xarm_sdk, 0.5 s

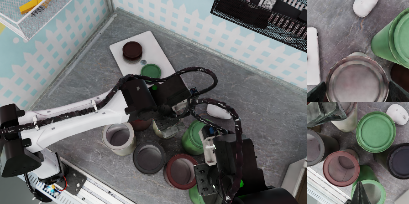R 237 -106 225, 26 22 -94, 64 -77 0, 0. L 341 46 153, 33 -24 -92, -60 -80 -1, 99. Camera 135 5 762, 33 17 -93, 48 -88 2
right.set_servo_cartesian([236.7, -105.9, 224.6, -180.0, -19.6, 40.0])
right.set_gripper_position(0)
left.set_servo_cartesian([341.2, 46.4, 153.4, -179.7, -23.7, -36.8])
left.set_gripper_position(841)

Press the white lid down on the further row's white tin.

right.set_servo_cartesian([236.6, -106.0, 224.8, -180.0, -19.6, 40.0])
left.set_servo_cartesian([339.9, 56.8, 191.7, -179.7, -23.5, -36.0])
left.set_gripper_position(850)
